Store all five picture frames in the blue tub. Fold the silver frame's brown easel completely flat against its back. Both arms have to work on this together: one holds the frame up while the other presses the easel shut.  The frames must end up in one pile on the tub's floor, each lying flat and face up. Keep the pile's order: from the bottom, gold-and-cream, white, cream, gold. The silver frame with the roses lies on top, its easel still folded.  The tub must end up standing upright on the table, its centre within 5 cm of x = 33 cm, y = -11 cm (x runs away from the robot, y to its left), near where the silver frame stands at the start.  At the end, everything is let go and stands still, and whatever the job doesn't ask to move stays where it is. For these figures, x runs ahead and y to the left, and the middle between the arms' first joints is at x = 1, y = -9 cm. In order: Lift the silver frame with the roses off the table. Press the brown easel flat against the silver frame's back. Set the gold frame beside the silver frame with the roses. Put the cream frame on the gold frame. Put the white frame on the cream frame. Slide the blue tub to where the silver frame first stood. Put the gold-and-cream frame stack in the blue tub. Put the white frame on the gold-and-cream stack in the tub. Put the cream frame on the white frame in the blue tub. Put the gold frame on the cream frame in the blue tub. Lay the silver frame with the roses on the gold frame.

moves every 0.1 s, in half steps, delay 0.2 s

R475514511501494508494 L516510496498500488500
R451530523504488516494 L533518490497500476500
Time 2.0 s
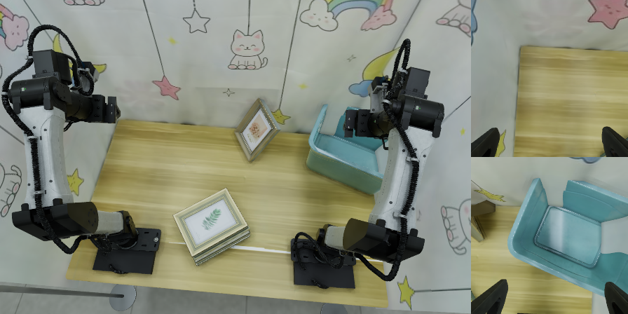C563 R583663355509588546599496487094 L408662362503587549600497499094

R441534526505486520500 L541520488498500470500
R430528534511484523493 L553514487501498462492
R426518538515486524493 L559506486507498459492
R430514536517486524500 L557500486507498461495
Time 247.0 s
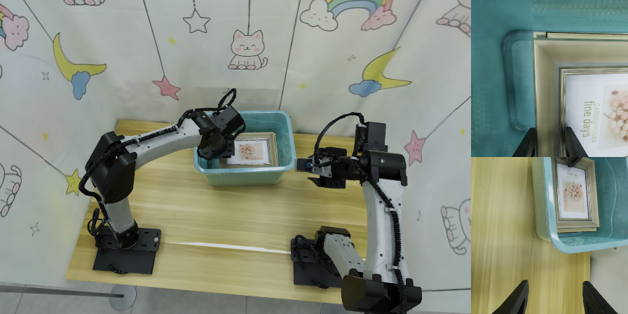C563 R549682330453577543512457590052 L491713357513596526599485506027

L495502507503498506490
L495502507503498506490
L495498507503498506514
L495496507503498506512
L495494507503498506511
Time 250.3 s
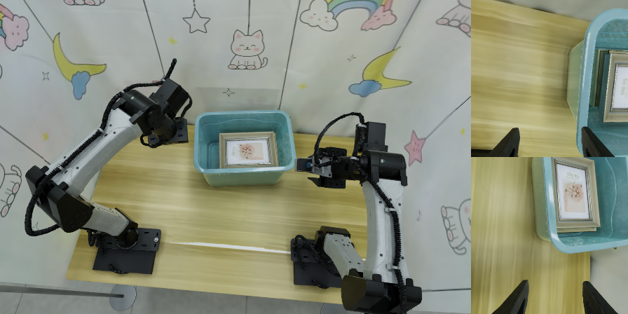C563 R549682330453577543512457590052 L456684354505595532599491510057

L503478494509510489500
L505476495509508491500
L505478493507508491500
L503478494507508491500
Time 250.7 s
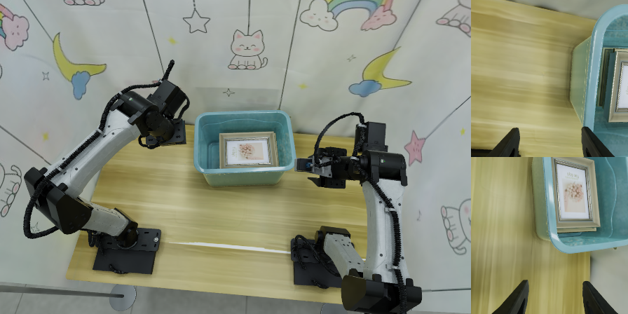C563 R549682330453577543512457590052 L455684354505595531599491510057

L503478494507508491500
L505478493507508491500
L503478494507508491500
L503478494507508491500
L505478493507508491500
L503478494507508491500
L503478494507508491500
L503478494507508491500
L503478494507508491500
L505478493507508491500
L503480496507506491500
L504488497503504494500
L502494500
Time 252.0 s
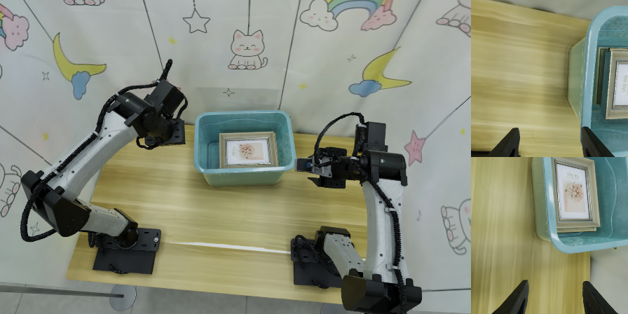C563 R549682330453577543512457590052 L455683353508594533599489508057

hold
L502496500
L502496500
L504496499
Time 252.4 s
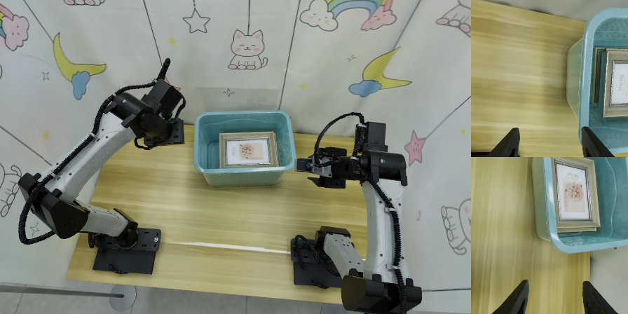C563 R549682330453577543512457590052 L455682353510594533599487507057

L502496500
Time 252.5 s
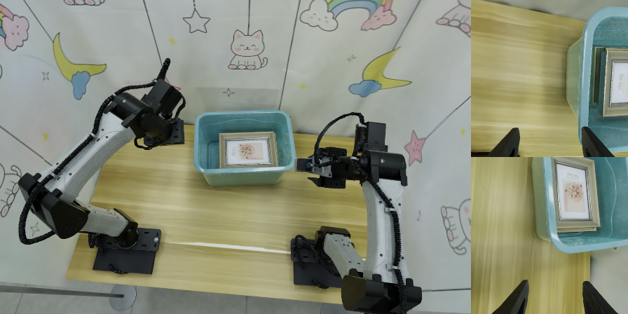C563 R549682330453577543512457590052 L455682353510594533599487507057

done
